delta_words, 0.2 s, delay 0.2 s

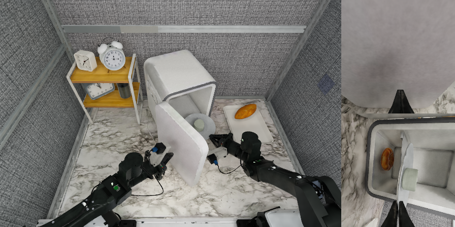R 191 727 464, -68 28 68, -20 -96 19, 4. L 3 664 340, 77 24 60, 62 0 -79, 0. Camera 894, 0 77 64, 100 0 0

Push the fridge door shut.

R right 105 down 31 near 7 tipnear 1 cw 14 close 4 L right 0 tipaway 0
